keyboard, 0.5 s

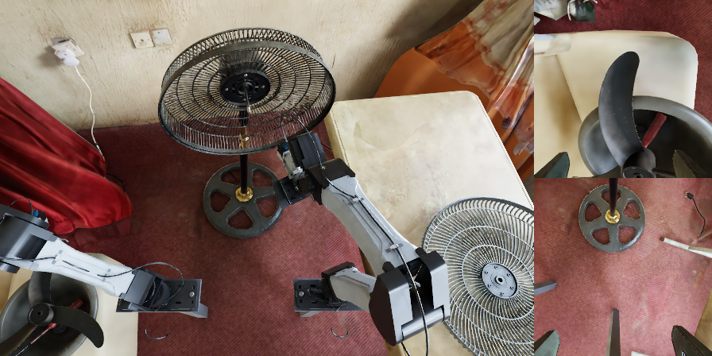R 80 723 356, -17 92 36, 89 -2 46, 89. L -668 895 207, -25 97 -1, 97 25 2, 81. Camera 842, 1 88 47, 100 -1 0

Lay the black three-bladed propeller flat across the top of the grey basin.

esc
